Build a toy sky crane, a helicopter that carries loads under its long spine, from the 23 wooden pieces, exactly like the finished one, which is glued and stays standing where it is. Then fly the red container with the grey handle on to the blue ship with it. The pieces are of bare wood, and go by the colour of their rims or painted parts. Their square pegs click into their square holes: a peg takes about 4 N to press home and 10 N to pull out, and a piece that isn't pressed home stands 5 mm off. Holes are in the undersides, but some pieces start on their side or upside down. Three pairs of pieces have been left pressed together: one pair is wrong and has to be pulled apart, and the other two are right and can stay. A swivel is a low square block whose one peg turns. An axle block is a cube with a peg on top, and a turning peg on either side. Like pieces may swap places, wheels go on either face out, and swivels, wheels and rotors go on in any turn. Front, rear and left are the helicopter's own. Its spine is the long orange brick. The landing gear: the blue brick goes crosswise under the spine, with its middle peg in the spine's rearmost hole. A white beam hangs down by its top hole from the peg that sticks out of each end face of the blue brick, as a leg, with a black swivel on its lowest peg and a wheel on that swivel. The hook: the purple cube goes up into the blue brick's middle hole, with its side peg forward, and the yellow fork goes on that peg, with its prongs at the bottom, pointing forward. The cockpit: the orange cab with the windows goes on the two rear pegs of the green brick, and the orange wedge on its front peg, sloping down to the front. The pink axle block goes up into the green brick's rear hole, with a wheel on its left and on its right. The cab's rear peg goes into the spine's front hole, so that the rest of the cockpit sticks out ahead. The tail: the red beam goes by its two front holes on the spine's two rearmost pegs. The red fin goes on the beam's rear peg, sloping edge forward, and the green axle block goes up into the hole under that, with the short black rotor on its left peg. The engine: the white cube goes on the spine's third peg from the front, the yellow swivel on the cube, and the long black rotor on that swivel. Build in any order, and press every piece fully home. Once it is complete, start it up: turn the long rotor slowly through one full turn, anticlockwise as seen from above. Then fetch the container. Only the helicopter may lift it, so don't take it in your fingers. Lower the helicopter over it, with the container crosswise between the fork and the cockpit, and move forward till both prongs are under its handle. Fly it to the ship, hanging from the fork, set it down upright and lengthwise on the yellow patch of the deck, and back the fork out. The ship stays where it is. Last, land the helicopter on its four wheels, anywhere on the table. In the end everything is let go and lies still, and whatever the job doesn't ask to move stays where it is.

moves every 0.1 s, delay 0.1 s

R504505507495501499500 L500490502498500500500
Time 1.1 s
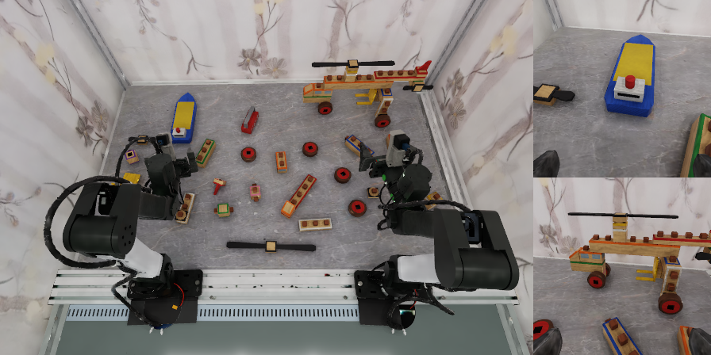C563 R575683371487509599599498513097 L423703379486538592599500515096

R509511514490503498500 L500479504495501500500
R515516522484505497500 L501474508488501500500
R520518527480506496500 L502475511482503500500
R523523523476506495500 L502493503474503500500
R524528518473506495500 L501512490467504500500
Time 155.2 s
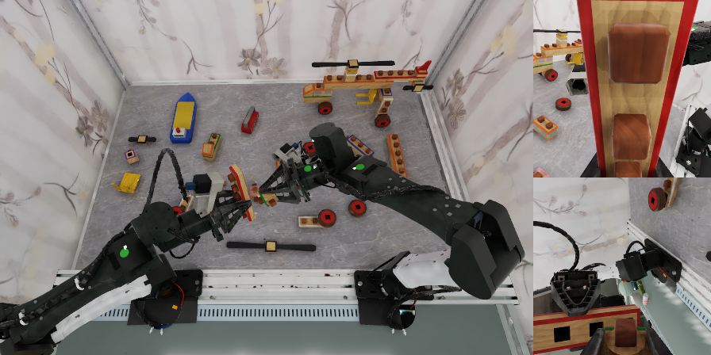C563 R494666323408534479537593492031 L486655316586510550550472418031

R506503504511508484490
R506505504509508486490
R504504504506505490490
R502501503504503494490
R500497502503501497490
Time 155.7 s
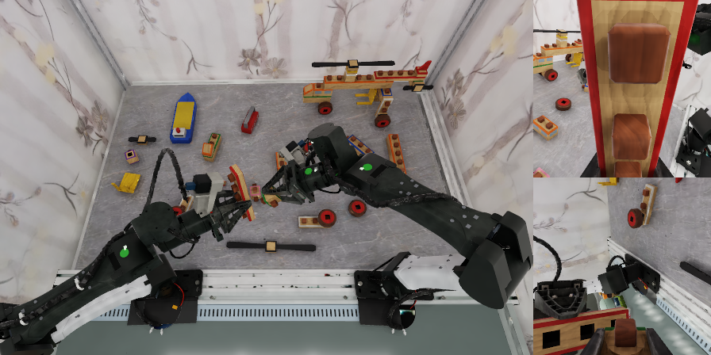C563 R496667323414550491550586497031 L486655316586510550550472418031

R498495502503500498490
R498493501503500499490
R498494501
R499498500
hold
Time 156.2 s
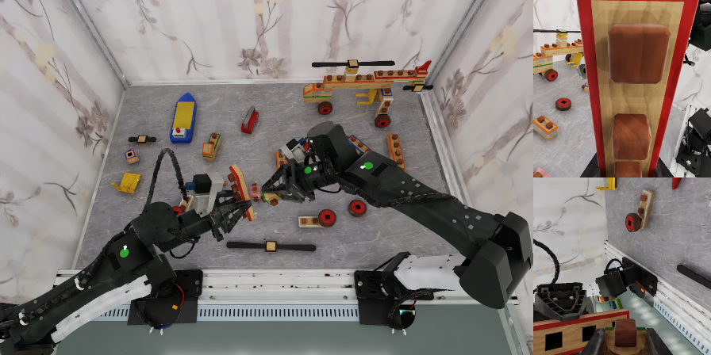C563 R496666324415551493552586499031 L486655316586510550550472418031

hold
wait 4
R497502498498501503490
R496505496496502506490
R493508493494503510490
R493511491491503512490
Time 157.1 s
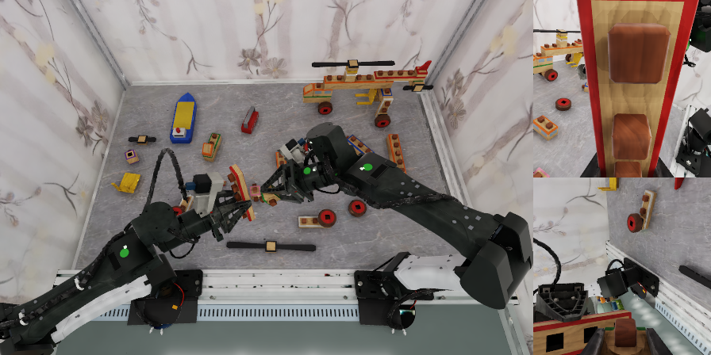C563 R495666323414550494550587498031 L486655316586510550550472418031

R493506493493502511490
R493500495494502512490
R493497495495502512490
R495498494496501510490
R494497494497500507490
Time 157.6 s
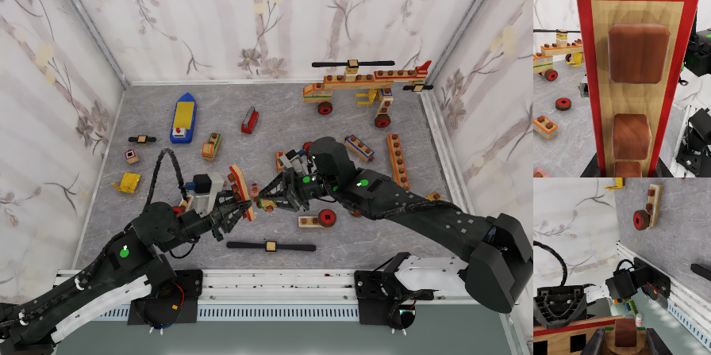C563 R493670321409540494540591489031 L486655316586510550550472418031

R494496494498500505490
R494498493498500503490
R495501494
R497503497
R499503500
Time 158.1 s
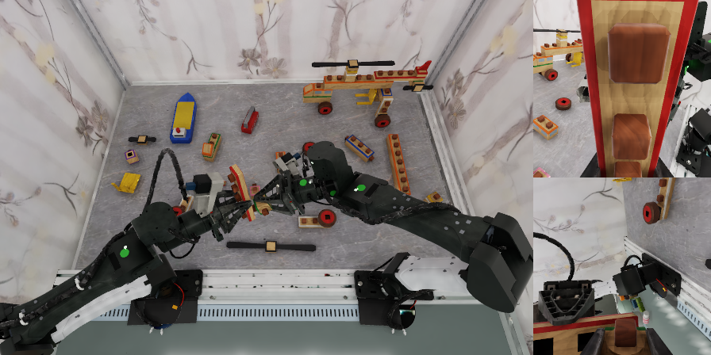C563 R490668319407537492537592489031 L486655316586510550550472418031

R500504502
R501504501
R501504501
R501504501
R501504501
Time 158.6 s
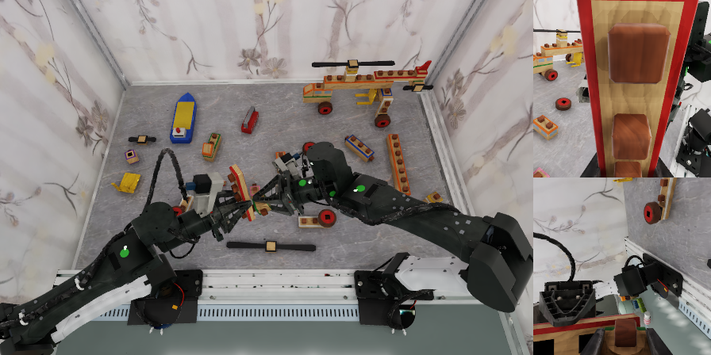C563 R490668319407536493537592488031 L486655316586510550550472418031

R501504500
R501502500
hold
hold
hold
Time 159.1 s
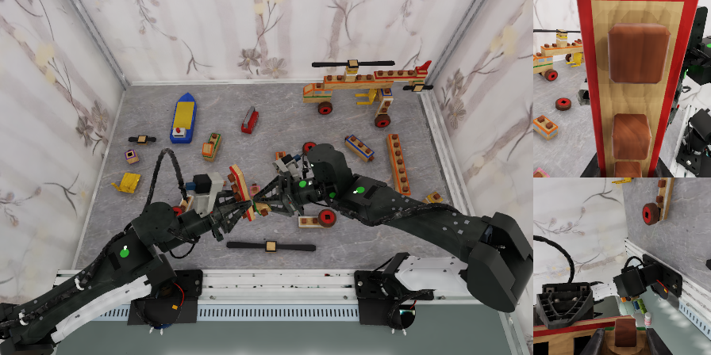C563 R490669319407536493537592487031 L486655316586510550550472418031

hold
R500499499
R500498498
R500497497
R500496496
R499497495
R499498495
R498497495
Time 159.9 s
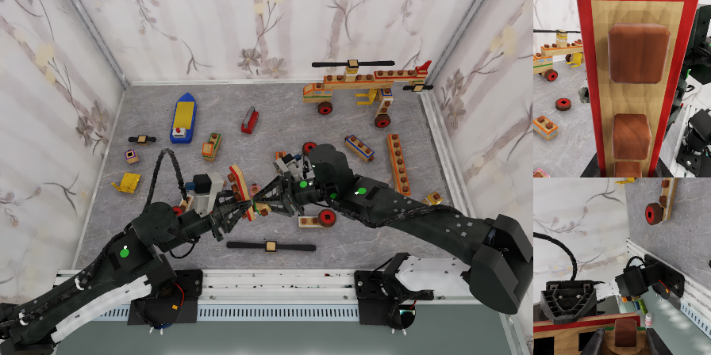C563 R490668318407535494536593488031 L486655316586510550550472418031

R498498496
R497498497
R498498497
R498498497
R498498497
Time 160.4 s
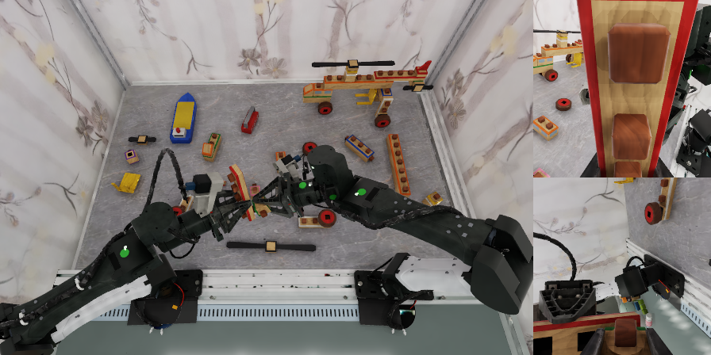C563 R490668318407536495536592488031 L486655316586510550550472418031

R498498497
R498498497
R498498497
R498497497
R498497497
R498496498
R498496498
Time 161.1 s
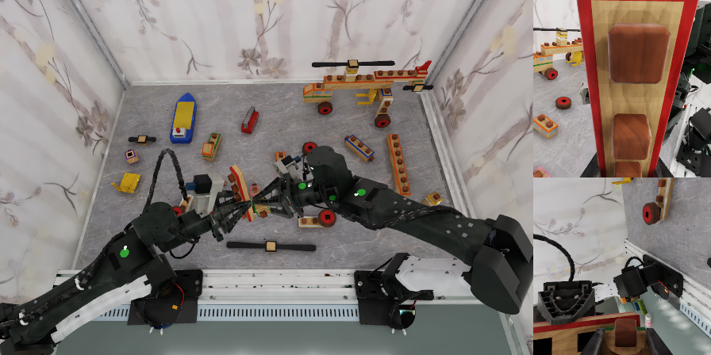C563 R490669317407537495537592487031 L486655316586511549550472418031

R498496498
R498496499
R498496499
R497497499499496504490
R496498499498495507490
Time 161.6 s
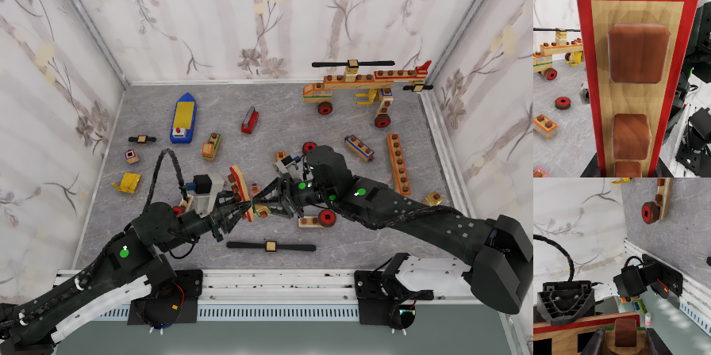C563 R490669317407537495538592486031 L486655316586511549550472418031

R495499499496492510490
R495500499494490514490
R495501497493488517490
R496501495492487519490 L502499498
R495500495492487520490 L502498497
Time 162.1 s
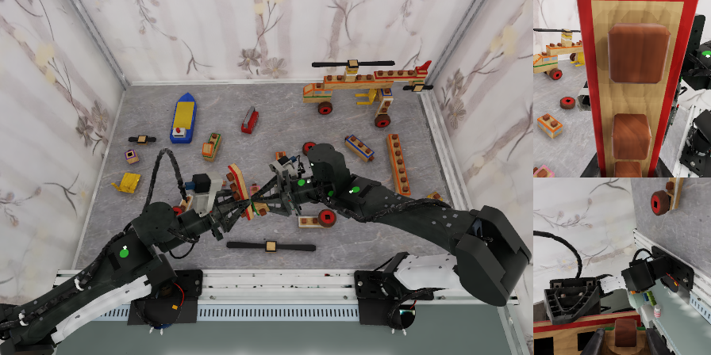C563 R488670319404525484527594481031 L485656317585512552553472420031

R495499494492487520490 L503496497501503499490
R495495488495488515490 L504494498501503498490
R494492482498490510490 L506491498502503496490
R495490480499492506490 L507489497503503496490
R496493479499492504490 L507491498503503497490
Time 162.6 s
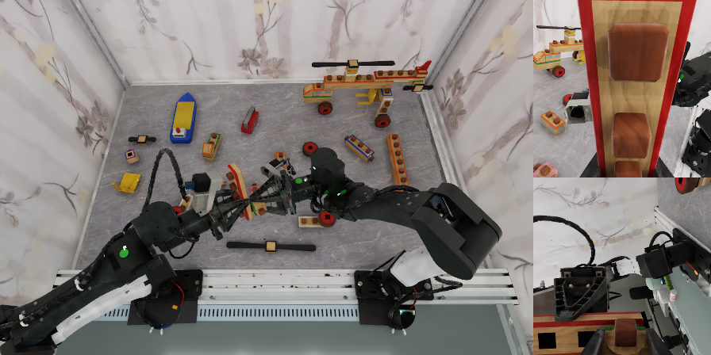C563 R487670318404509473515596477031 L484656318584511552553472420031

R496496480498494506490 L506494498502503498490
R496499481496496509490 L505497499
R497501485499500504490 L505500500
R499503487502504498490 L503502502
R498502488505500493490 L503501502
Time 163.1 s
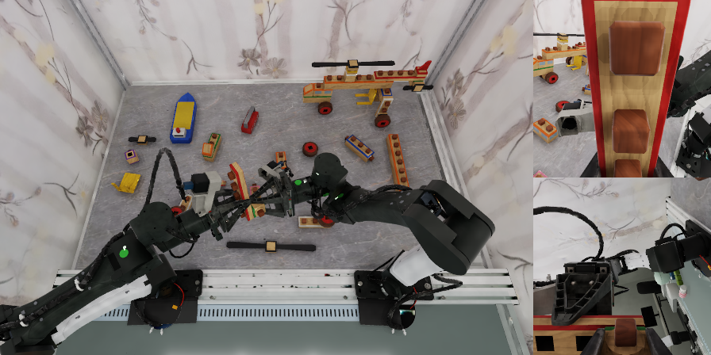C563 R486668316404503472511596475031 L485654316586508550550472418031

R498503488507496491490 L503502502
R495506490504490495490 L502505504
R494507490501486500490 L501506505499497502490
R495510487497490505490 L502509504498498503490
R497510485495493508490 L503509502498500503490
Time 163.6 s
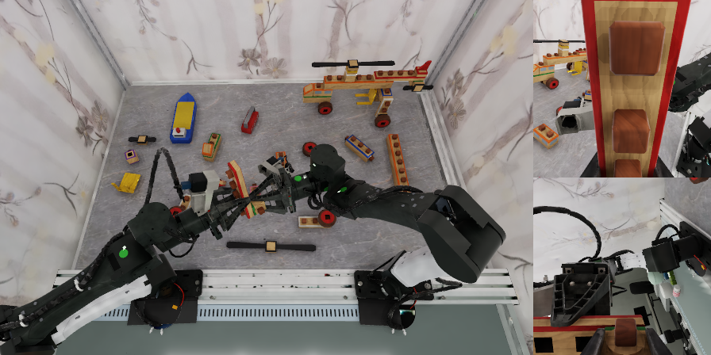C563 R486667318405507469515596478031 L485652317585506552551472419031

R500507483496500506490 L505506499498502502490
R501505483498505502490 L506504498499503501490
R501502484502504496490 L505501499
R500501486506502492490 L504500500
R498503488504498495490 L503501502
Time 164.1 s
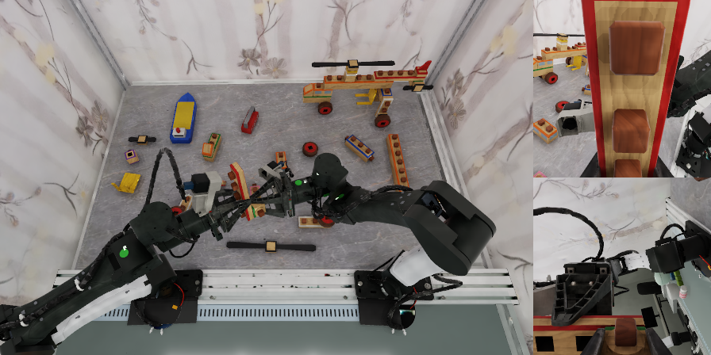C563 R486668316404504472511596475031 L486653316587508549549472418031

R496506490501493499490 L502504504
R496508495500495500490 L500507504498498503490
R498508498500497500490 L500507503498498503490
R500506500500499500490 L500506501
R501507502500500499490 L500506500
